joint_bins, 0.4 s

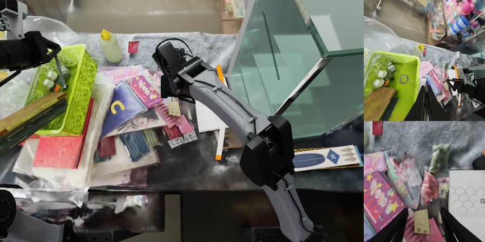R joints 37 139 130 -57 11 35, 469 9 83, 41 9 -91, 1 -100 -10, 63. L joints 10 103 108 -52 27 -9, 479 318 284, 67 -34 -66, -3 -90 42, 6. Camera 69 -2 762, 39 0 -92, -2 -100 -1

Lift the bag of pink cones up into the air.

128 129 129 127 128 128 175 148 156 147 117 149 154 0
